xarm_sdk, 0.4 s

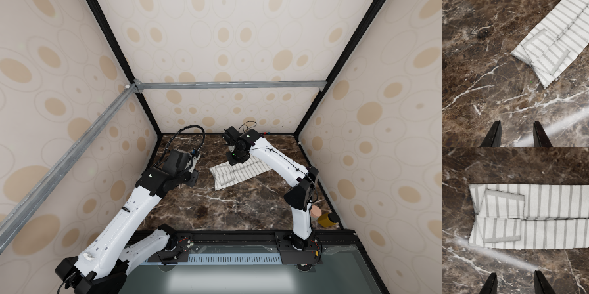R 342 -11 197, 26 11 -96, 38 -93 0, 36. L 247 188 238, 54 -24 -81, -43 -90 -2, 31. Camera -57 63 797, 64 0 -77, -1 -100 0
right.set_servo_cartesian([342.5, -11.5, 197.2, -179.9, -16.1, 22.2])
right.set_gripper_position(324)
left.set_servo_cartesian([246.9, 188.1, 238.1, -178.6, -36.0, -26.4])
left.set_gripper_position(277)

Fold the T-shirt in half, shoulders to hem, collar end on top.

right.set_servo_cartesian([349.8, -10.9, 217.6, -180.1, -20.6, 20.9])
right.set_gripper_position(330)
left.set_servo_cartesian([243.7, 190.2, 234.3, -179.7, -34.3, -25.6])
left.set_gripper_position(287)
